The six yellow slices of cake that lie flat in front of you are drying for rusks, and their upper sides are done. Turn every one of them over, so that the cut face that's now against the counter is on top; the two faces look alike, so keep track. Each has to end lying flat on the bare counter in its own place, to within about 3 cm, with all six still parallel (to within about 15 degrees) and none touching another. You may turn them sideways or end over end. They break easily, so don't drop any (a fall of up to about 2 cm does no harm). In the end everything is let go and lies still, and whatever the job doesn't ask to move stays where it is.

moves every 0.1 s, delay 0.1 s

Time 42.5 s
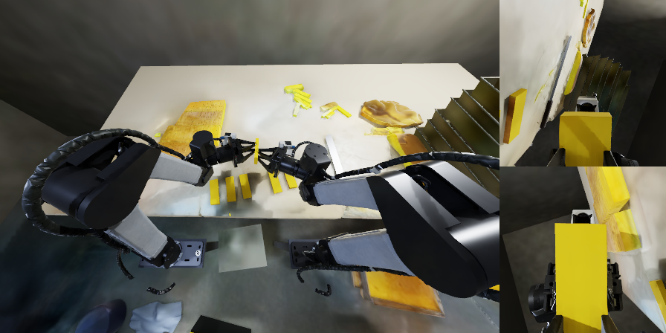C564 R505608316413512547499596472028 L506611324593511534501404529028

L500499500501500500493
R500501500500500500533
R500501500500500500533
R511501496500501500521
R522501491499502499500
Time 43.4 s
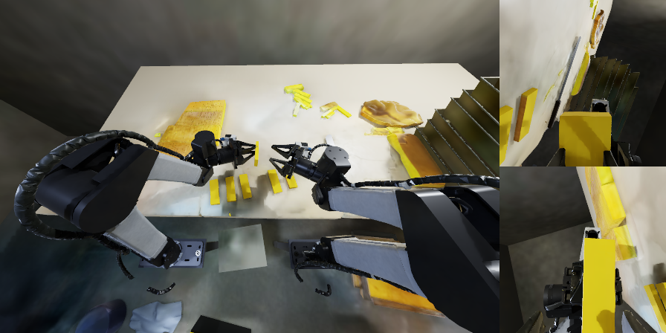C564 R518606316417512555497596473060 L506614323593516533506405530028

R541498501498502501500 L491525480502498554490
R524497500499500502500 L486535475501497564490
R508496499 L480550470499496571490
R501496499500497501500 L472559468498495575504
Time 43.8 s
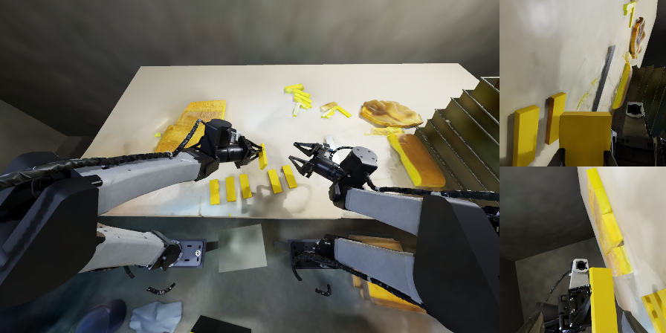C564 R537606318424513564494596473060 L510613320581547535541412524028

R500496500 L467559470499495576500
R500496501 L464557475501494575490
R500495502 L463554480501494566490
R500495502 L463547483502493558504
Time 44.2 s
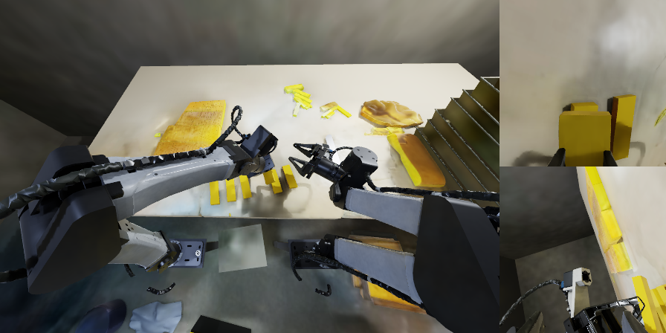C564 R537606317423513562493596472060 L515627310532588536588459522028

R500496502 L464537489502493544500
R501497501 L469528494503494532490
R501499500 L474516500504495520490
L482509505505496511504
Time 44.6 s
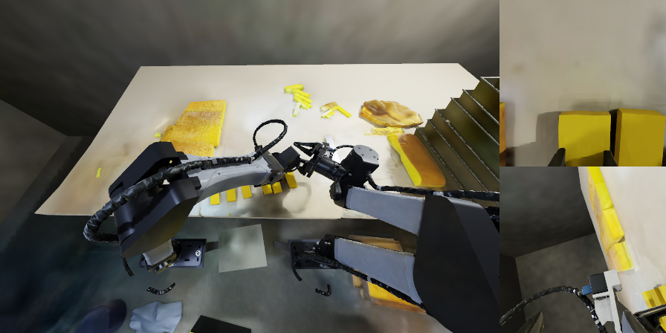C564 R537605318422512562494596473060 L513640306499593536597493522028

L486502505504496507500
L487501504503497506490
L485501502502497507490
L484502501502497508490
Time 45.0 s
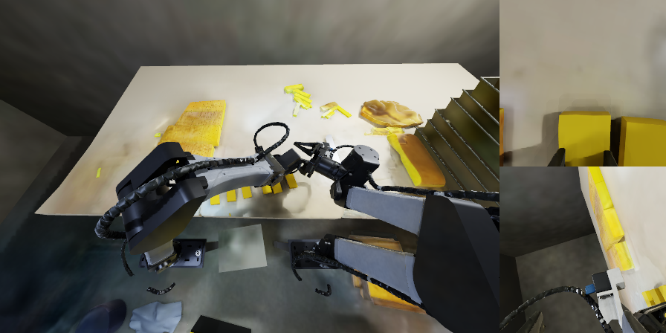C564 R537605318422512562494596473060 L513641307497592538597493523028

L483502500501497508504
L483502500501497508500
L485502499500498507490
L488502499500498506490
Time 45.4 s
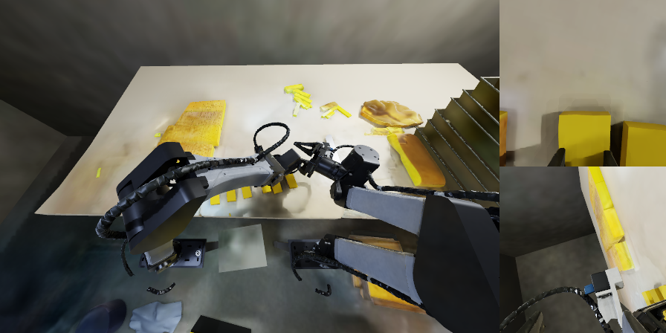C564 R537605318422512562494596473060 L512640308496592540597494524028

L492501499500499504504
L495501500
L498500500500500500490
hold
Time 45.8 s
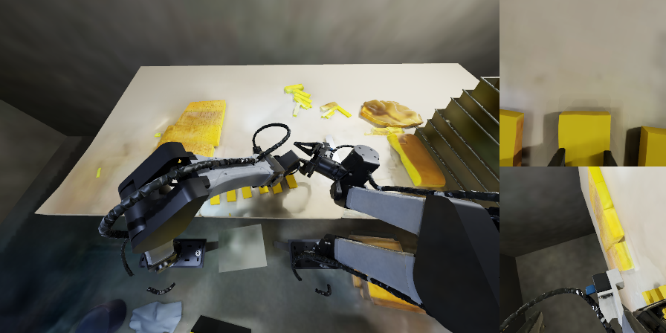C564 R537605318422512562494596473060 L509641307490591540597499525028

L501500500500500500504
L501503500
L501506500500500499490
L501506500
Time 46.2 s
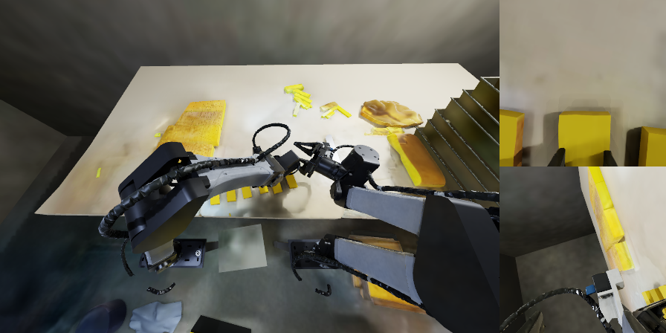C564 R537605318422512562494596473060 L509641307490591540597499525028

L500505500500500499504
L503504501500500498514
L505504503501500497511
L504500502501500498517
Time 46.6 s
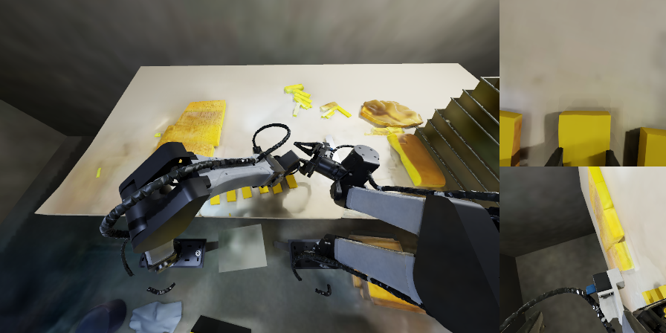C564 R537605318422512562494596473060 L510641308491591540597499525035

L503497501500500498510
L499486498499500500506
L496475497498500501500
L494465491
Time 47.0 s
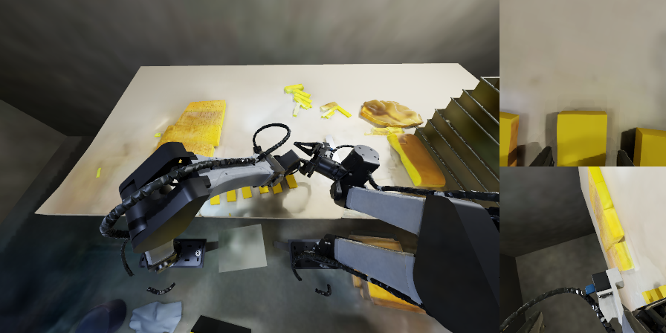C564 R537605318422512562494596473060 L510641308491591540597499525048

L491458487
L482464473501501497500
L475476462502502496500
L472497457502503496500
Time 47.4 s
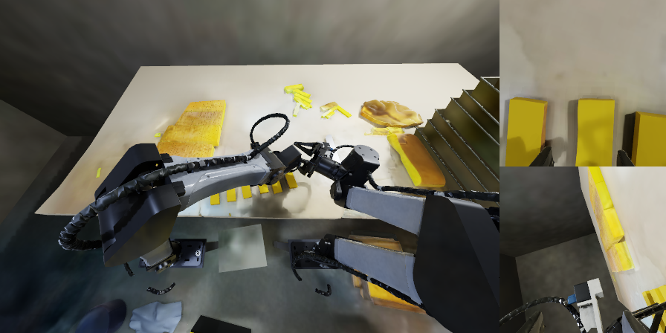C564 R537605318422512562494596473060 L506632304491591540597499525048

L478511463502503494500
L483516477501502497500
L487515486500501499500
L496506495
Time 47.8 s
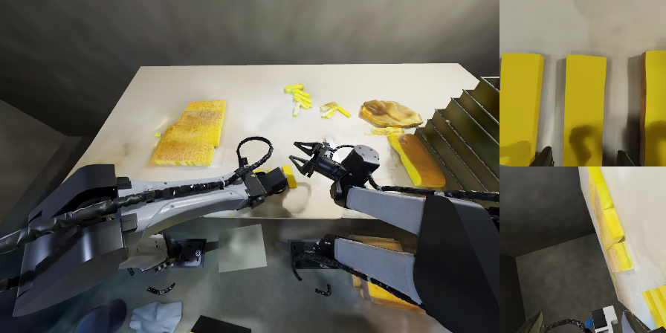C564 R537605318422512562494596473060 L496635291490591539597501522048

hold
L502497499
L502497499
L501497498
